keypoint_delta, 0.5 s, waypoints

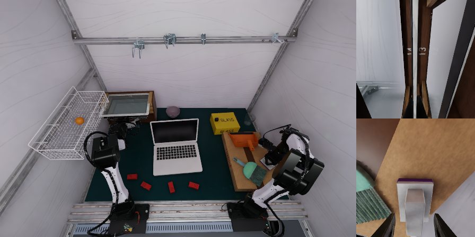R 535 797 367, 1 100 -2, 87 0 50, 47. L -364 736 679, -4 0 100, 0 100 0, 5. Camera 890, 0 75 66, 100 0 0

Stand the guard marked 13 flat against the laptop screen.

R496483492496500500504500504 L500501500500494500500503500
